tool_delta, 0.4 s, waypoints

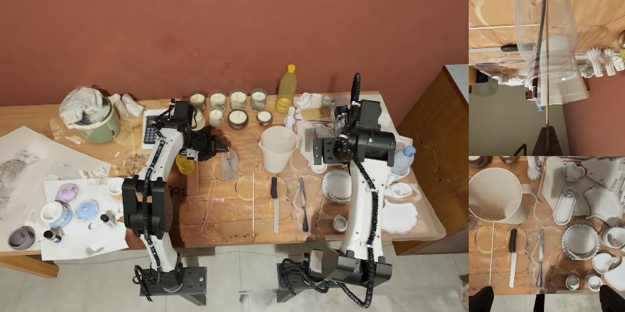R 263 681 421, -1 88 47, 100 0 2, 94. L -45 799 510, 76 63 12, -5 -13 99, 1. Camera 1000, -2 85 52, 100 2 0

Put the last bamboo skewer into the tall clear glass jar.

R500500500500500500501 L500500500500500500531
